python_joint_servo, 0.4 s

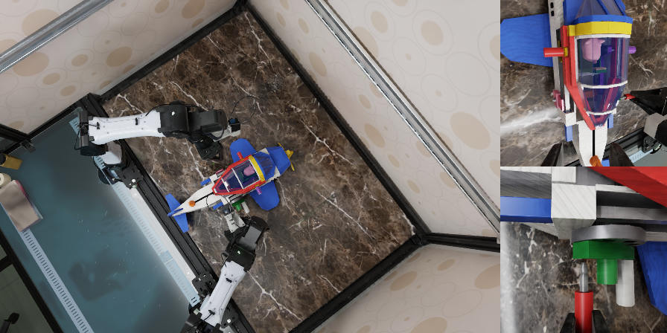R joints 26 77 40 -29 -21 -56, 231 -130 79, 17 48 -86, 98 -13 11, 12. L joints -29 98 98 -71 19 -25, 303 74 241, 11 -44 -89, -16 -89 42, 34. Camera 262 -157 1346, 9 12 -99, 81 -59 0
right.servo_j([0.445, 1.351, 0.702, -0.511, -0.363, -0.975])
right.gripper.move(0.012)
left.servo_j([-0.514, 1.703, 1.716, -1.246, 0.335, -0.444])
left.gripper.move(0.034)

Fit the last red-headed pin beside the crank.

right.servo_j([0.439, 1.357, 0.718, -0.516, -0.362, -0.977])
right.gripper.move(0.000)
